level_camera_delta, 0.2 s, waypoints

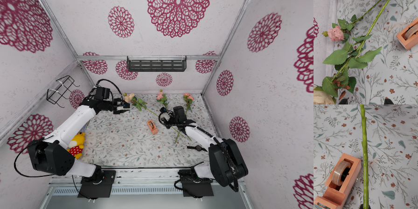R 39 655 403, -65 59 48, 59 -1 81, 1. L -201 549 437, 64 64 42, -2 56 -83, 41. Camera 797, 0 77 64, 100 0 0

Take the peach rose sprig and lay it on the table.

R471483502498491499499 L513505490495516508499
